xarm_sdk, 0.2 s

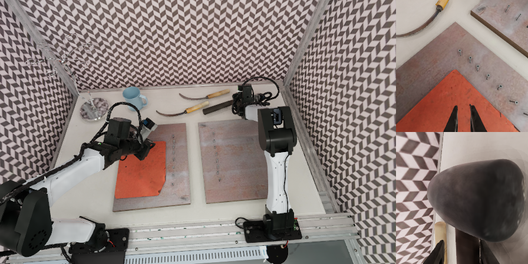R 618 -285 33, 80 -7 -60, -59 -24 -77, 36. L 327 129 121, 49 -49 -72, -70 -72 1, 14. Camera -97 -43 847, 54 -2 -84, -5 -100 -1
right.set_servo_cartesian([618.0, -284.7, 32.9, -127.8, -13.2, -84.7])
right.set_gripper_position(327)
left.set_servo_cartesian([327.4, 128.6, 120.7, 179.2, -43.5, -43.6])
left.set_gripper_position(122)

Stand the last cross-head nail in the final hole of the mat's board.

right.set_servo_cartesian([593.9, -282.9, 47.7, -129.3, -13.1, -84.3])
right.set_gripper_position(328)
left.set_gripper_position(113)
